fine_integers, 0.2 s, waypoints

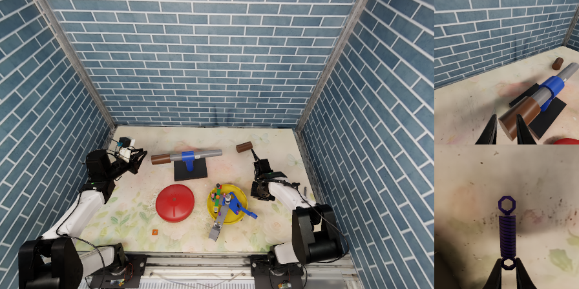R 274 -274 48, 22 -6 -97, -23 -97 1, 15. L 379 245 232, 83 -49 -27, -51 -86 1, 20. Camera -108 -59 899, 63 -1 -78, 0 -100 2
27407,-27427,4775,30618,-3568,3453,1496,37879,24504,23223,21954,-5821,16586,2033

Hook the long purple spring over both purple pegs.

27736,-27199,6022,30656,-3602,3861,0,37843,24432,23241,21806,-5861,16561,2158
